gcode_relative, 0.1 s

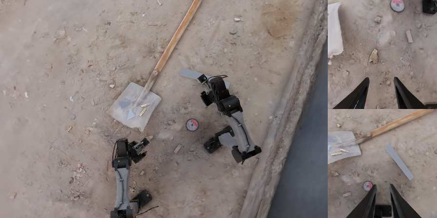R 273 -357 272, 49 1 -87, 0 -100 -1, 30. L 238 85 108, -6 -51 -86, -99 -6 11, 55. Camera 202 -43 1484, 10 -8 -99, -60 -80 0

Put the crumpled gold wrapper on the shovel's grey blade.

T1 G91 G1 X0.0 Y0.0 Z0.0 A0.0 B0.0 C0.0 S30.3
T2 G91 G1 X4.6 Y-3.0 Z-16.3 A-1.7 B-0.4 C-2.0 S55.7
